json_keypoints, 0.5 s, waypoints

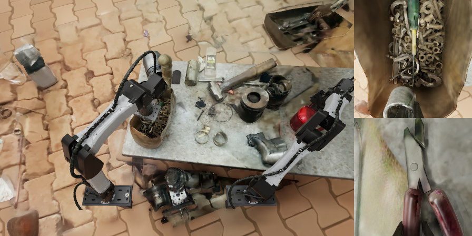R 449 -706 18, 46 -19 -87, -76 -59 -27, 19. L 289 129 185, 24 4 -97, -34 -93 -12, 9. Camera -123 6 951, 46 0 -89, 0 -100 0
{"right": {"points": [394.0, -682.8, 122.1, 463.9, -694.3, 23.3, 434.2, -717.5, 12.7]}, "left": {"points": [260.6, 124.5, 301.6, 284.3, 115.2, 183.5, 294.3, 142.4, 186.9]}}

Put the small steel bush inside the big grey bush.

{"right": {"points": [393.6, -682.5, 145.0, 469.3, -689.5, 48.2, 428.0, -721.7, 33.5]}, "left": {"points": [253.4, 107.3, 300.6, 278.0, 100.2, 183.0, 285.8, 118.5, 185.2]}}
